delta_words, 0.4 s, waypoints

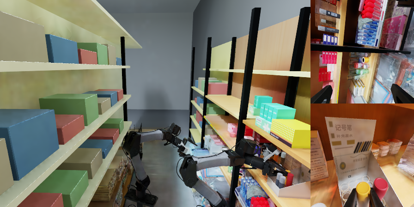R 617 488 708, 85 12 -52, -51 -8 -86, 20. L 253 559 1047, 86 43 -28, -48 87 -14, 92. Camera 574, 0 21 98, 100 0 0

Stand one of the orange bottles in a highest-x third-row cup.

R left 6 down 6 near 2 tipnear 1 cw 2 tipright 2 close 20 L right 0 close 1
